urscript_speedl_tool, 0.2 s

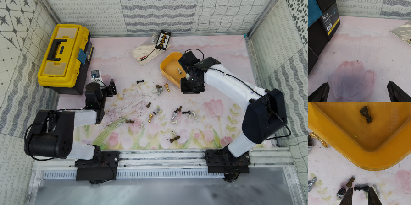R 155 738 343, -4 99 10, 100 4 0, 21. L -274 762 410, -9 44 89, 100 0 10, 84. Camera 838, -1 93 36, 100 2 0

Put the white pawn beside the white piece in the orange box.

speedl(in_tool([-0.082, 0.011, -0.003, -0.02, -0.11, 0.23]), a=5) # right
rq_move(194) # right
speedl(in_tool([0.000, 0.000, 0.000, 0.00, 0.00, 0.00]), a=5) # left
rq_move(0) # left
